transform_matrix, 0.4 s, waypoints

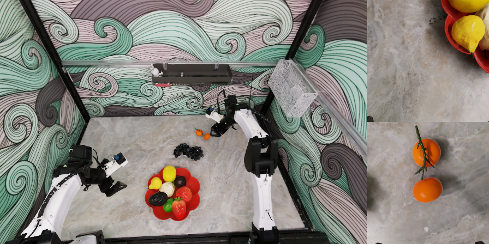R 530 -211 112, 28 32 -91, 74 -67 -1, 75. L 247 248 152, 35 -50 -79, -83 -55 -1, 94. Camera -124 9 886, 68 -4 -73, -4 -100 2
right matrix: 0.610 0.741 0.281 0.530 0.669 -0.672 0.317 -0.211 0.424 -0.005 -0.906 0.112; gripper: 0.075
left matrix: 0.431 -0.832 0.349 0.247 -0.662 -0.555 -0.504 0.248 0.613 -0.013 -0.790 0.152; gripper: 0.094

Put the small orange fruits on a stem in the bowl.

right matrix: 0.592 0.751 0.294 0.567 0.676 -0.661 0.326 -0.176 0.439 0.006 -0.898 0.013
left matrix: 0.432 -0.832 0.348 0.247 -0.661 -0.554 -0.506 0.247 0.614 -0.012 -0.789 0.152
